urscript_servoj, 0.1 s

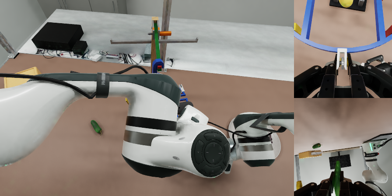R joints 5 23 19 -138 98 113 26, 360 -108 144, -14 97 -22, -99 -11 13, 14. L joints -32 30 -44 -89 49 104 -108, 378 -47 285, 43 15 -89, 34 -94 0, 18. Camera 147 -15 839, 56 9 -82, 15 -99 0
servoj([0.0931, 0.3960, 0.3233, -2.4108, 1.7089, 1.9667, 0.4586]) # right
rq_move(214) # right
servoj([-0.5622, 0.5168, -0.7630, -1.5594, 0.8610, 1.8152, -1.8814]) # left
rq_move(203) # left

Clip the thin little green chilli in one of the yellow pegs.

servoj([0.1261, 0.5218, 0.3620, -2.3173, 1.8228, 1.9677, 0.4519]) # right
rq_move(254) # right
rq_move(254) # left
